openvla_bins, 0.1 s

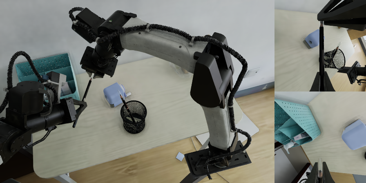R -147 -56 697, -42 41 81, 89 37 27, 9. L -169 42 647, 55 -20 81, 79 -18 -58, 6. Camera 740, 0 -54 -84

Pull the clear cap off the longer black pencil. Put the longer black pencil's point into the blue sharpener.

129 123 131 128 128 128 8 128 129 127 128 128 128 0
